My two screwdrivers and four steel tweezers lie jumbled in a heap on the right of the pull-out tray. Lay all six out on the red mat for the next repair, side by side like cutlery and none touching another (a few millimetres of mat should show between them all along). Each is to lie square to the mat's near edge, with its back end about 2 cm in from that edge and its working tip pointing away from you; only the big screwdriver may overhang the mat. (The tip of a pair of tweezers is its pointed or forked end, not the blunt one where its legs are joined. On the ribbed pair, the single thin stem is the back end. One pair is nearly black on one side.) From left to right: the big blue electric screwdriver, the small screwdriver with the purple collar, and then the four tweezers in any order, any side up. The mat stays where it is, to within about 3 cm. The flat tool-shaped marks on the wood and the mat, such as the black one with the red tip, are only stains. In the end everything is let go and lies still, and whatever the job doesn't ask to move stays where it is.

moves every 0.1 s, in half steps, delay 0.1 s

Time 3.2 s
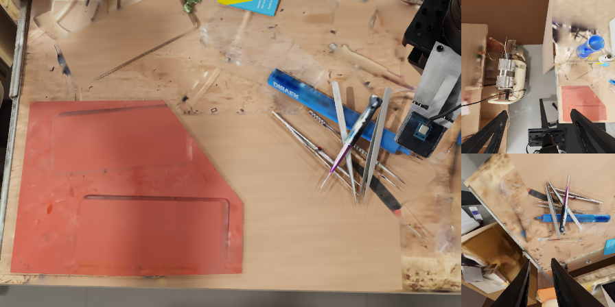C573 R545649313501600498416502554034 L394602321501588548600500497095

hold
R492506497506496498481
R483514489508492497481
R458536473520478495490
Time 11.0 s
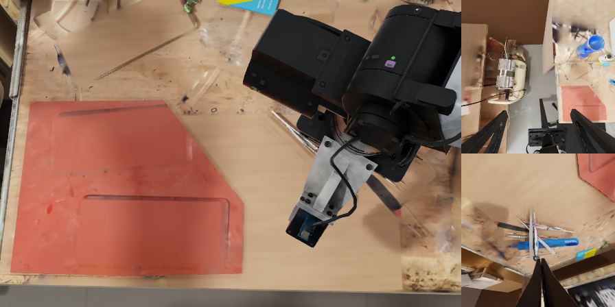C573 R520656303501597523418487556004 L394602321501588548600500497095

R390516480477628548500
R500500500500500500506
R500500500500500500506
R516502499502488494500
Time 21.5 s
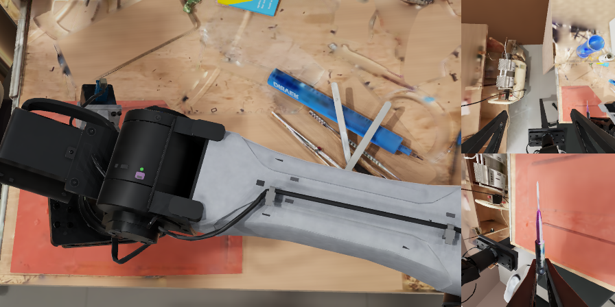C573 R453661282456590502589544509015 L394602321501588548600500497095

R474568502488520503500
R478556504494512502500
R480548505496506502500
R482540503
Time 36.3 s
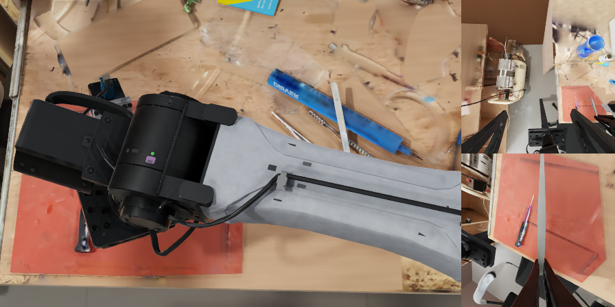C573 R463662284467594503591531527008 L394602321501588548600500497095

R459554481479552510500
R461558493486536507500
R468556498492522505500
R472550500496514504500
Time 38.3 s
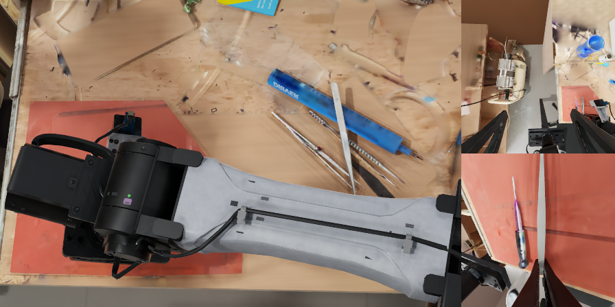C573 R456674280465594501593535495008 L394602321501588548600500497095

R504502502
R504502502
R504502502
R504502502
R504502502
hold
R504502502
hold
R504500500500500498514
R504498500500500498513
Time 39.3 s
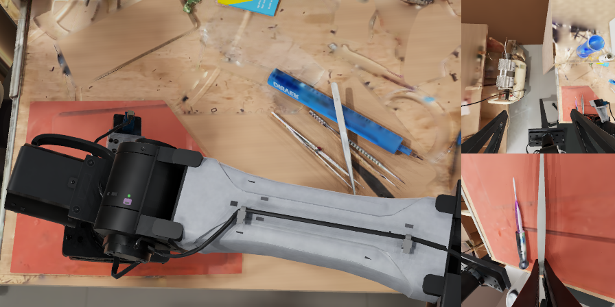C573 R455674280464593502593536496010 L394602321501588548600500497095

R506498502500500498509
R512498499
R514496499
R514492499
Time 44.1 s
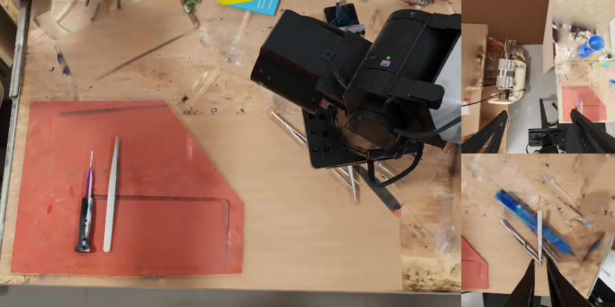C573 R522663304498598520599499513020 L394602321501588548600500497095

R504568500494500498500
R508570495494500494500
R508564495494500494500
R504552498494500496500
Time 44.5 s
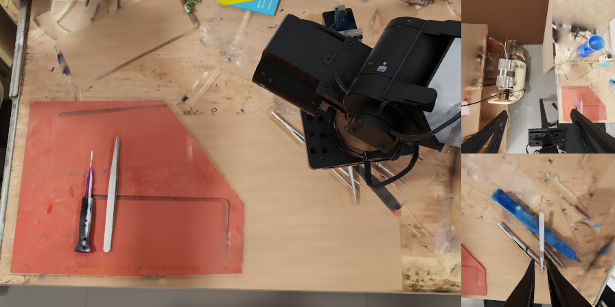C573 R521667305497598520599501512020 L394602321501588548600500497095

R506546496494500496500
R510542493494500494500
R512542493494500494500
R514542493493500492500
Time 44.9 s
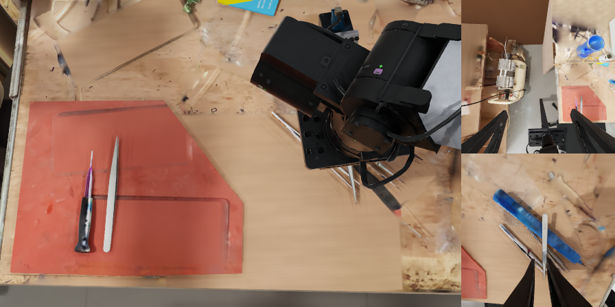C573 R520668306496598520599502512020 L394602321501588548600500497095

R514542493493500492500
R512534493494500494500
R506520496
R500506498
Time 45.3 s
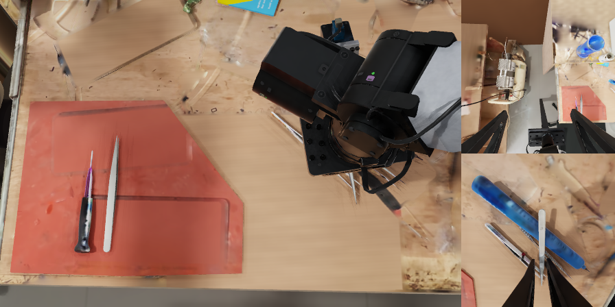C573 R522673305499599517599499512020 L394602321501588548600500497095

R498498502
R500498500
hold
hold
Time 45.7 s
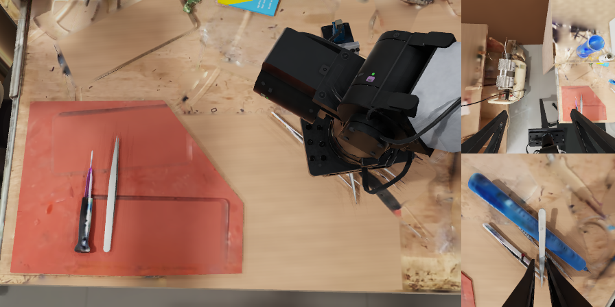C573 R522673305498599517599500513020 L394602321501588548600500497095

R500500500500500500495
R500498500500500500495
R500498500500500500492
R500500500500500498493
R500498500500500500494
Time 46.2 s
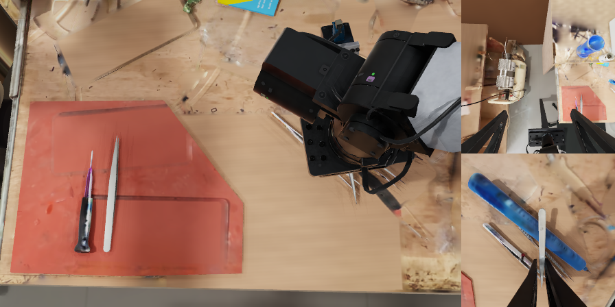C573 R522673305498599517599500513012 L394602321501588548600500497095

R500498500500500500495
R500500500500500500495
R500500500500500500495
R500498500500500500495
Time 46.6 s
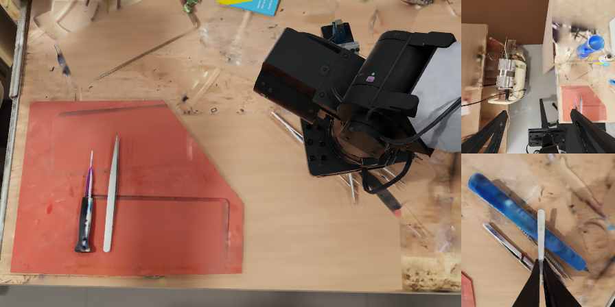C573 R522673305498599517599500513007 L394602321501588548600500497095

R500498500500500500506
R500492500
R500486500
R500464500
R498442502
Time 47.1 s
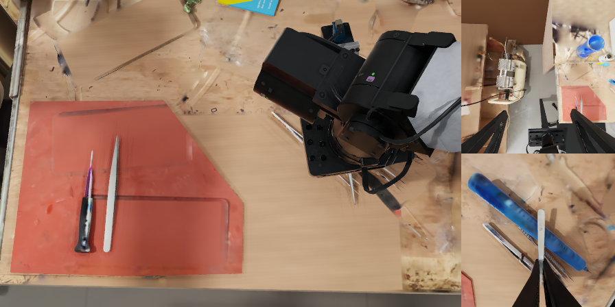C573 R522673305498599517599499513007 L394602321501588548600500497095

R496434502
R496434502
R498448500
R500456500
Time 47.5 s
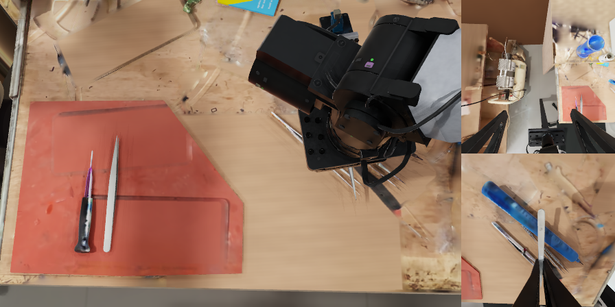C573 R522669305500599516599498513007 L394602321501588548600500497095

R496462502504500504500
R494464504504500506500
R492464505507500508500
R492466505507500508500
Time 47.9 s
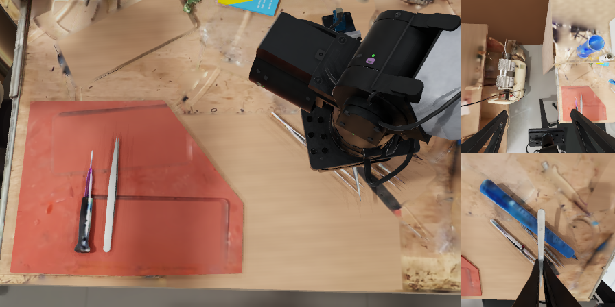C573 R523667304501599515599497513007 L394602321501588548600500497095

R492470505504500506500
R494480504504500504500
R496492502
hold
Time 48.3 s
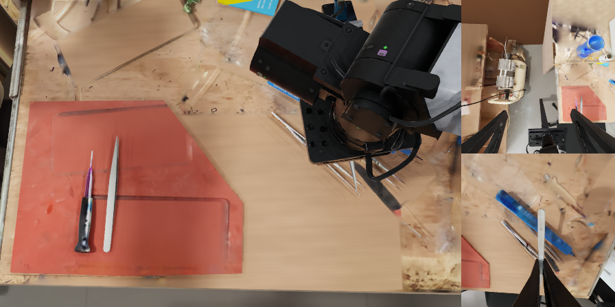C573 R521663305498599517599500513007 L394602321501588548600500497095

R502504500
R504504502
R504504502
R502504502
R504504500
R504504500
R504504500
R502504498
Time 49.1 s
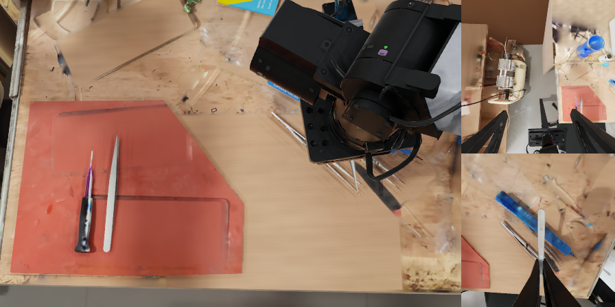C573 R521663305498598518599500513007 L394602321501588548600500497095

R502504498
R498504496498492498500
R492504497498484498500
R469504492500456496500
R449504490500430496500
R425504487500400496500
R409508482500382494500
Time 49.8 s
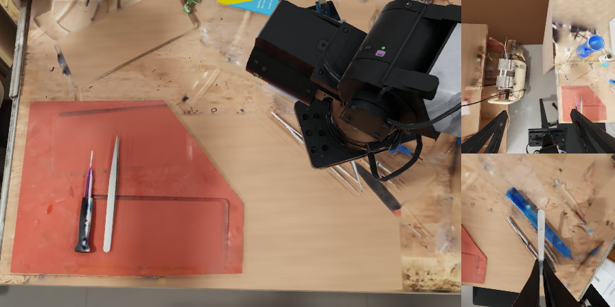C573 R519662305497598518595498531007 L394602321501588548600500497095

R402516479501370492500
R402518475501364492500
R404518473504362494500
R404516473506360496500
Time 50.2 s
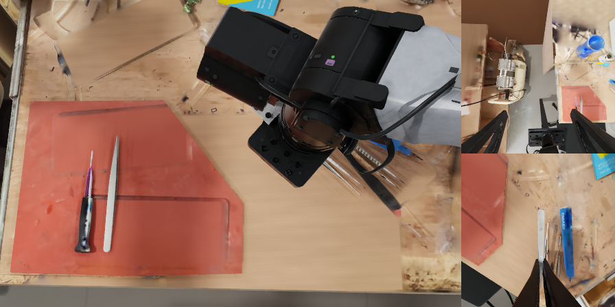C573 R506662304489598517562493578007 L394602321501588548600500497095

R404516471508360497500
R404518469510358499500
R401518467514358499500
R403520465514358501500
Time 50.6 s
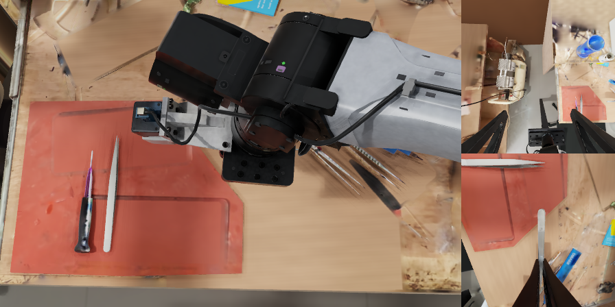C573 R493661303481597514502486599007 L394602321501588548600500497095

R403520465518360501500
R405520465518360503500
R411522464520366503500
R415524462520370503500
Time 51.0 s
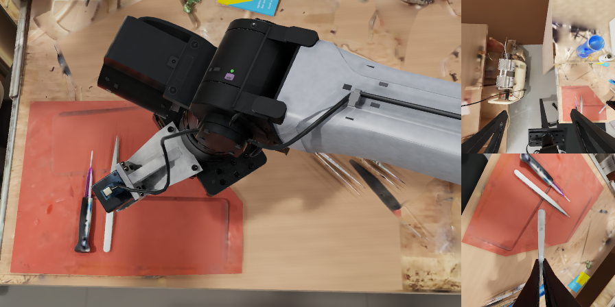C573 R479661301473596511443475578007 L394602321501588548600500497095

R425528459520378505500
R429532459521384507500
R445546460516404505500
R451556465512420505500
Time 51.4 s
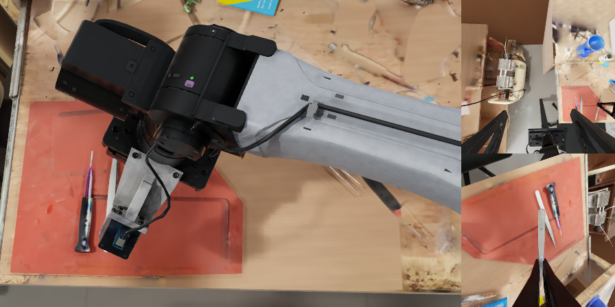C573 R468661299465594507412465533007 L394602321501588548600500497095

R466564468504444502500
R468562474500462502500
R472554478496476502500
R474546478492482505500
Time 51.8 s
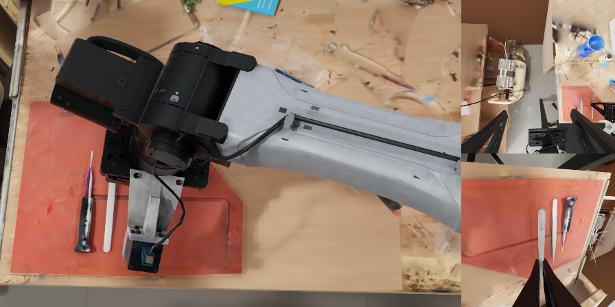C573 R466668298466594504406466509007 L394602321501588548600500497095

R474538480492488505500
R476534480490490505500
R478534479490492505500
R480530479490492505500
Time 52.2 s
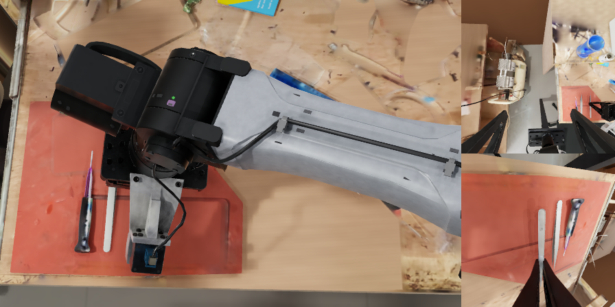C573 R465670298466594503406466506007 L394602321501588548600500497095

R480528479490492505500
R484528477490492503500
R484530477490492503500
R487526481492492501500
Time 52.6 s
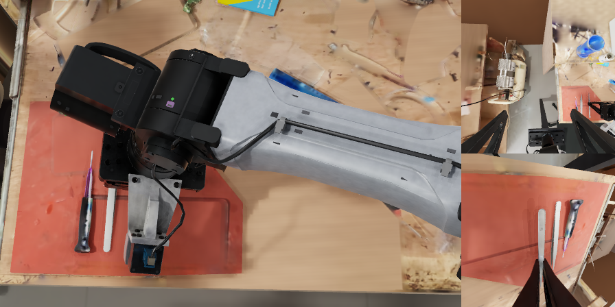C573 R464671297465594502406465506007 L394602321501588548600500497095

R489516485494494502500
R493502492
R498500496
R502500498
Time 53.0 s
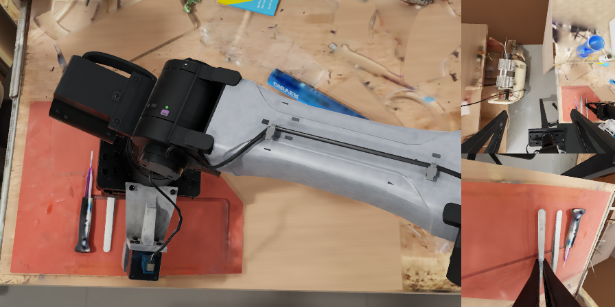C573 R462674295464593498407464504007 L394602321501588548600500497095

R506502500
R506502500
R506500502
R504498502
